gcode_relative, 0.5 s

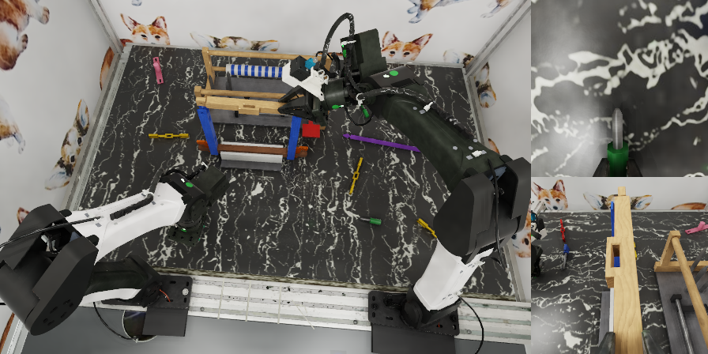R 383 24 237, 1 89 -45, 100 1 6, 18. L 149 236 16, 0 19 -98, 98 -17 -4, 12. Camera -33 35 801, 40 3 -92, 8 -100 1

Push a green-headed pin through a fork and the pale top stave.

T1 G91 G1 X0.3 Y-0.3 Z0.2 A0.1 B-0.2 C0.0 S0.0
T2 G91 G1 X0.0 Y0.0 Z0.0 A0.0 B0.0 C0.0 S0.0
